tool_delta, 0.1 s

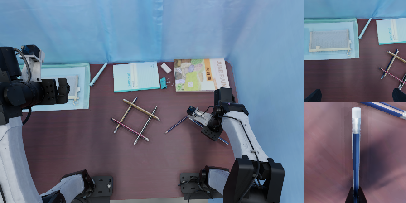R 242 832 191, 1 100 0, 59 0 81, 6. L -289 553 248, 0 87 50, 100 -1 3, 95. Camera 867, 1 93 36, 100 -1 0

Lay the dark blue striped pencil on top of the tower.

R523486462500500510494 L500500500
